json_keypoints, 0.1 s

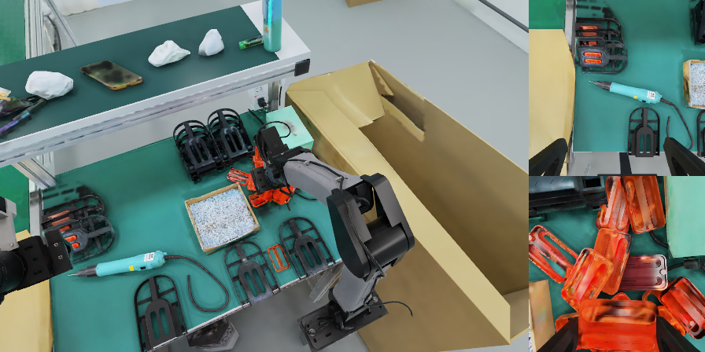R 393 -216 58, 42 -5 -91, -10 -99 1, 68. L 281 273 297, 46 -1 -89, 0 -100 1, 91. Camera -15 -20 818, 48 -21 -85, -41 -91 -1
{"right": {"points": [342.4, -209.8, 166.8, 397.1, -171.9, 57.6, 388.1, -259.7, 58.3]}, "left": {"points": [225.7, 274.3, 402.9, 281.6, 217.5, 297.4, 281.1, 328.5, 295.8]}}

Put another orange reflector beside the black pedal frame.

{"right": {"points": [309.5, -198.9, 200.5, 365.2, -184.6, 92.6, 358.5, -231.1, 93.2]}, "left": {"points": [225.8, 274.3, 402.7, 281.8, 217.1, 297.2, 281.1, 328.9, 295.5]}}
